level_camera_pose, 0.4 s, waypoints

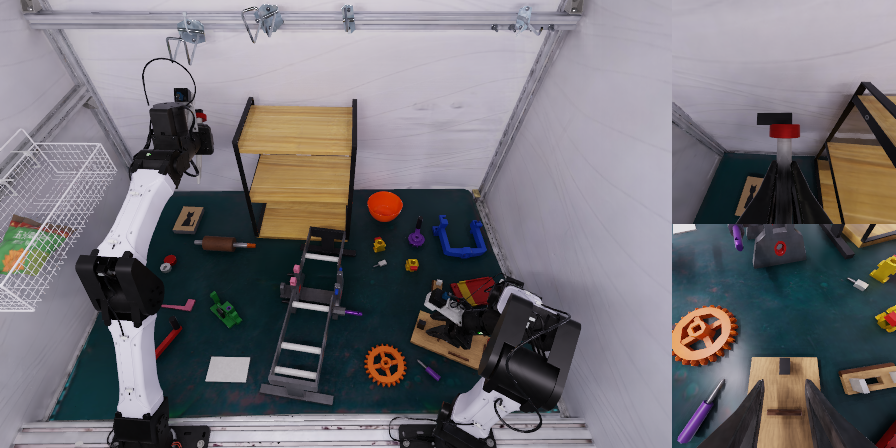R 244 826 387, -65 70 28, 40 1 92, 43. L -351 523 770, -8 32 94, 100 6 6, 14. Camera 873, 0 75 66, 100 0 0
R561707347435570528540501592043 L412631442492532594600506506014

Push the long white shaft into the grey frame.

R561707347435570528540502592044 L431601437509499600594534492000
